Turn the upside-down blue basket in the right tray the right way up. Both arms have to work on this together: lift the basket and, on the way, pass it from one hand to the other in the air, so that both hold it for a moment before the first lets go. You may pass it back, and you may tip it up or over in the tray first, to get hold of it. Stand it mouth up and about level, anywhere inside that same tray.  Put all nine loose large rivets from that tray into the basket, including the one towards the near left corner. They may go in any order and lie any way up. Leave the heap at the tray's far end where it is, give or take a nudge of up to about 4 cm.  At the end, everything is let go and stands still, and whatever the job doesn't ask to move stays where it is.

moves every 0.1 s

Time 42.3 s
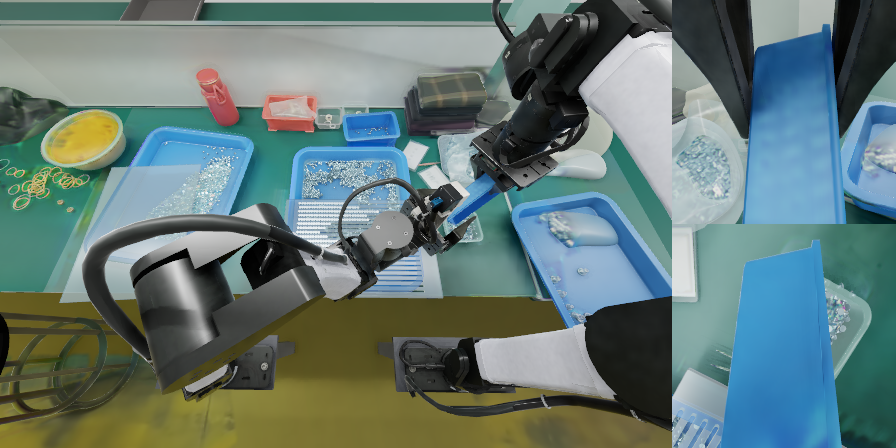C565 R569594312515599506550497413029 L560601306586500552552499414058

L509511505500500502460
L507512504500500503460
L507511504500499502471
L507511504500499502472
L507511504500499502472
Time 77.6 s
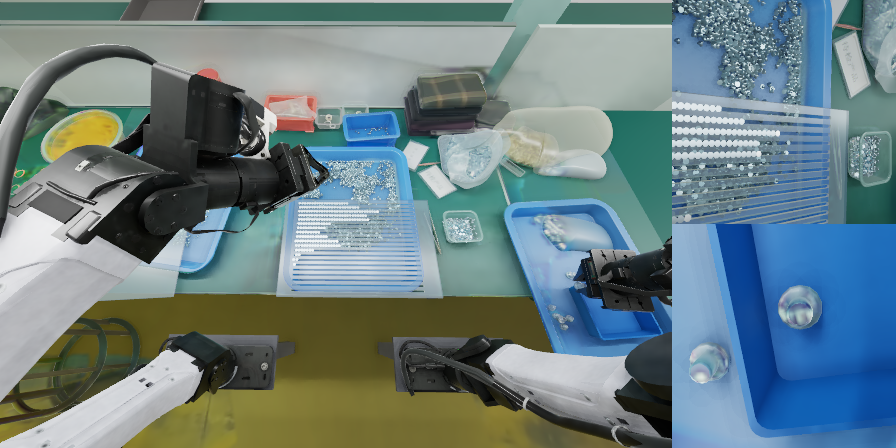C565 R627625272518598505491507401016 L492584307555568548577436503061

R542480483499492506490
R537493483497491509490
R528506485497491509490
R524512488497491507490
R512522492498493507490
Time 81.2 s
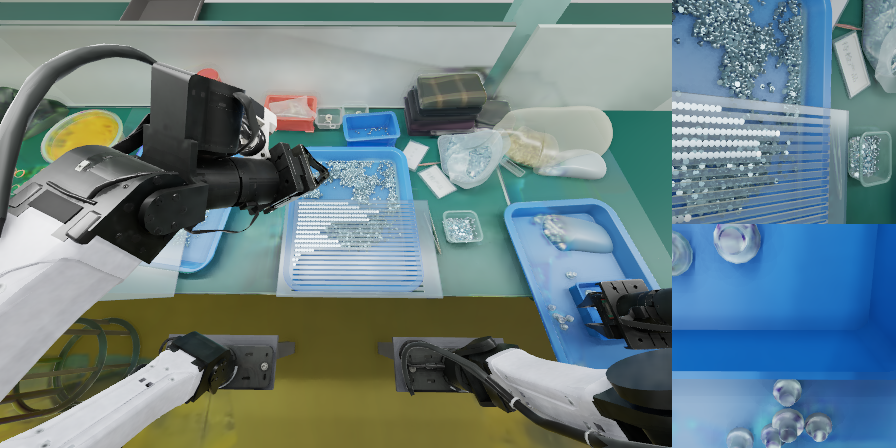C565 R621625259511599502507501400027 L492584307555568548577436503061

R501497501498498498500
R501497500
R501497500
R501498500
hold
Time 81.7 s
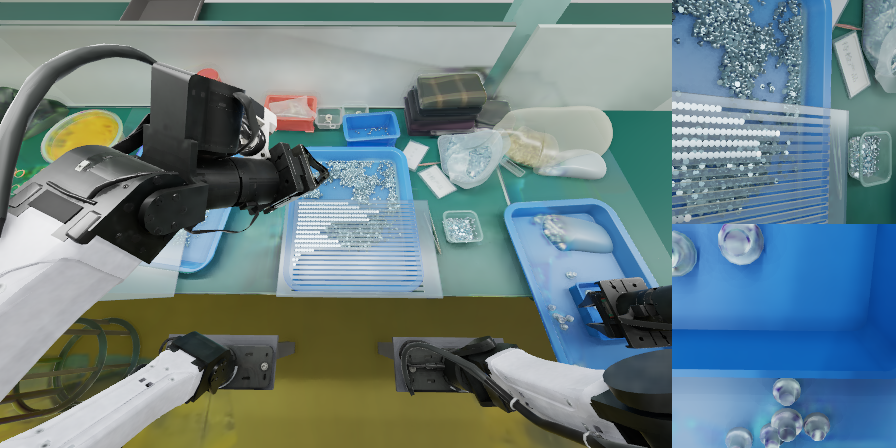C565 R621625259512599500508499400027 L492584307555568548577436503061

hold
hold
R502509501
R502517501
R501523500
R496525498498500504500
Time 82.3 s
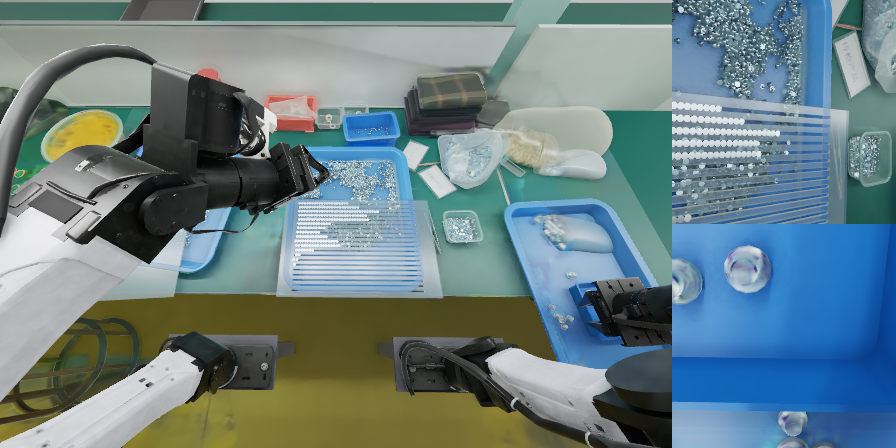C565 R623627259515599502508500400027 L492584307555568548577436503061

R496523498498500504500
R496520498499501503500
R497518498499501503500
R496517498499500503500
R496517498499501504500
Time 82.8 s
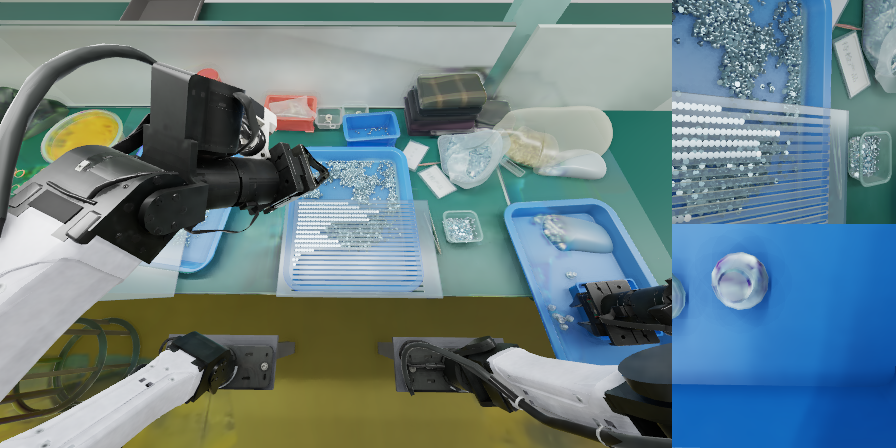C565 R624632260516599501508500400027 L492584307555568548577436503061

R496517497499501504500
R496515498499500503500
R496512497499501503500
R495510497499501503500
R496509497499501503500
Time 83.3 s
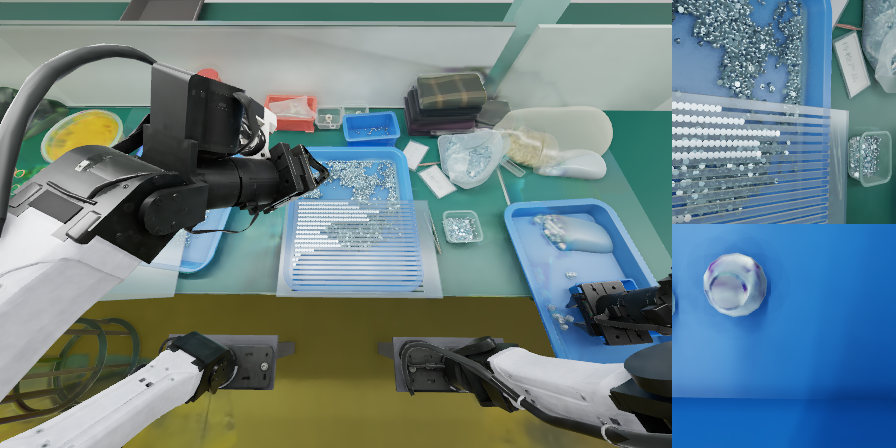C565 R624634260515599501508500400027 L492584307555568548577436503061

R496509497499501503500
R496509498499501503500
R497507498499501503500
R498504499
hold
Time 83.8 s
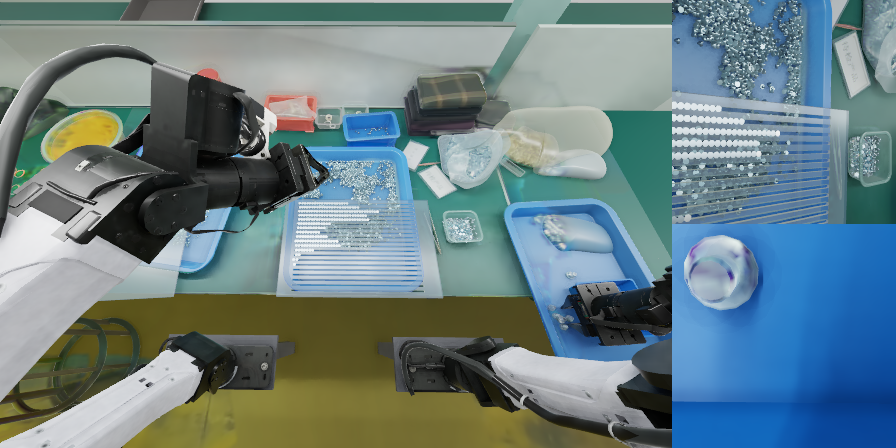C565 R623636259513599500508499400027 L492584307555568548577436503061

hold
R500500500500500500472
R500500500500500500472
R500500500500500500491
R500500500500500500490
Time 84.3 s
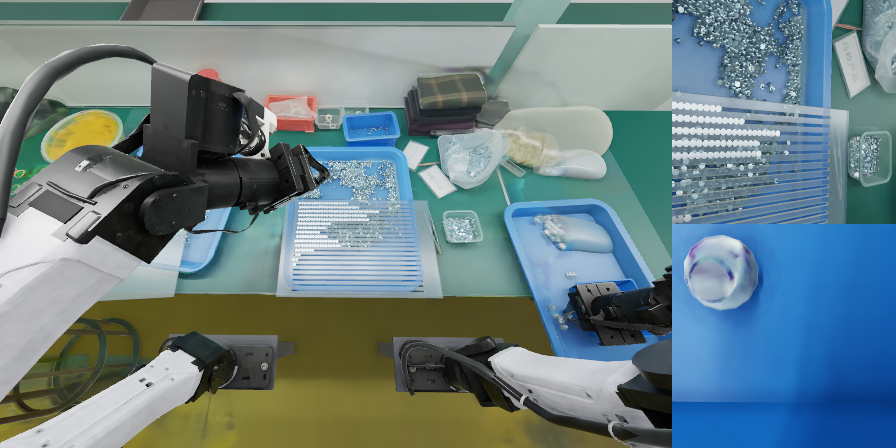C565 R623636259513599500508499400010 L492584307555568548577436503061

R500500500500500500490
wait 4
R505483502503500493490
R510465504506500486490
R521453504506500487490
R529450503505500492490
R540467501501499504490
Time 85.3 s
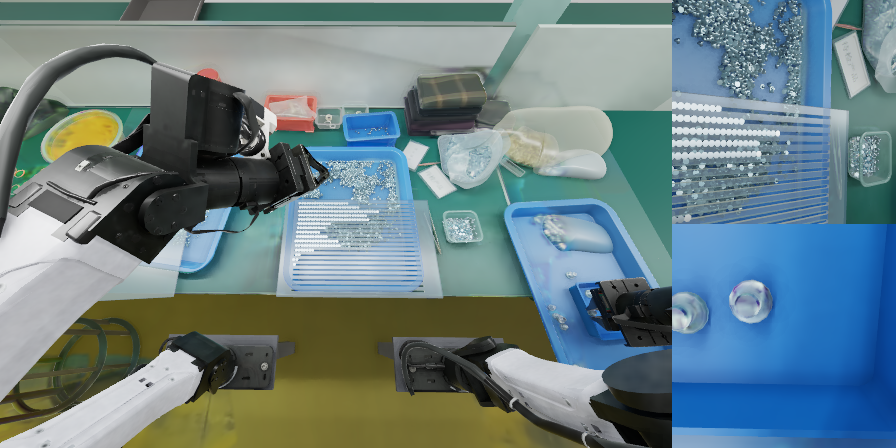C565 R628625260520598503507501400010 L492584307555568548577436503061

R547481499499499510490
R537494500500498510490
R525505500500497509490
R519510500501497508490
R512522500501498508490
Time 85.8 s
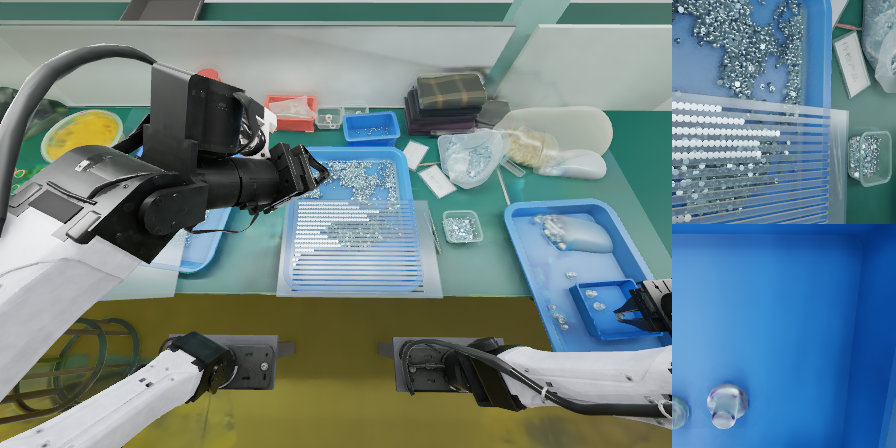C565 R638628258504600498507498400010 L492584307555568548577436503061

R503530500501499507490
R501519501501499504490
R499509500
R499502500502499501514
R500500501502499501512
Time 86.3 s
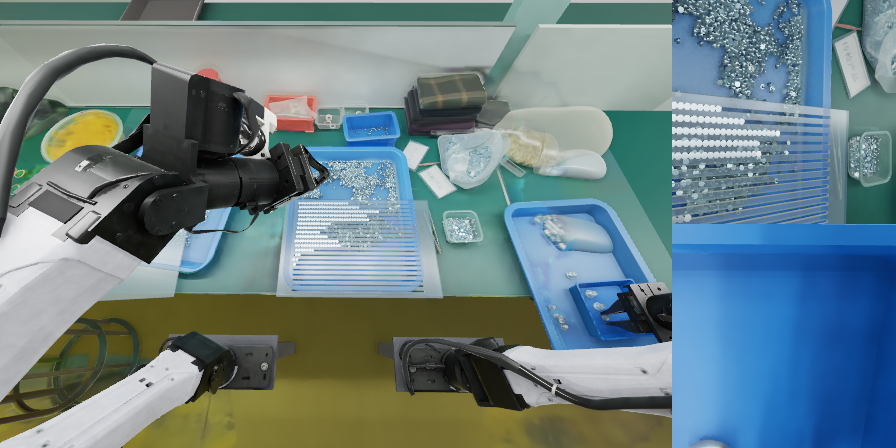C565 R639634258499600497508497400017 L492584307555568548577436503061

R500500501502499501509
hold
hold
hold
R504485501502500495500
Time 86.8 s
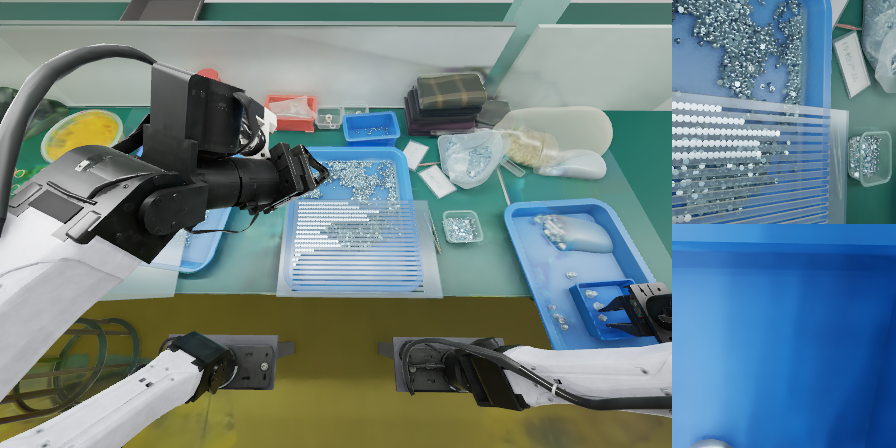C565 R639634258499600498509498400021 L492584307555568548577436503061

R507471502504500490500
R507460506503500487500
R507453510502500485500
R499463522496500491500
R493473534491501497500
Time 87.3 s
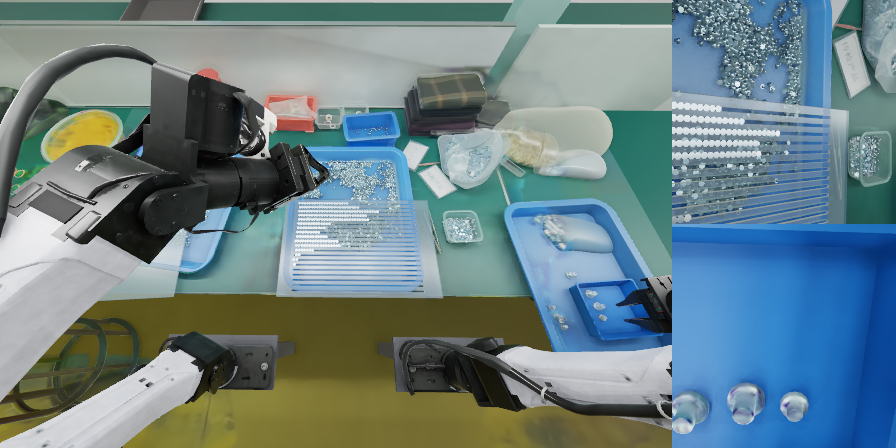C565 R638623262506600499511499401021 L492584307555568548577436503061

R497481531491502497500
R499492529489505497500
R496500526487506499500
R496502527486505500500
R500499519491505497500
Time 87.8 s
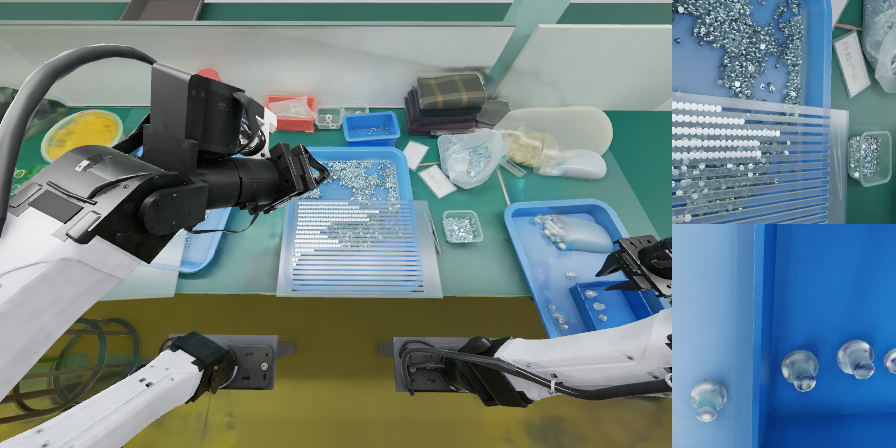C565 R634623275501599486512486402021 L492584307555568548577436503061

R503497516492505495500
R502496514493504496500
R502498516493503497500
R500500515493503497500
R501499513494503496500
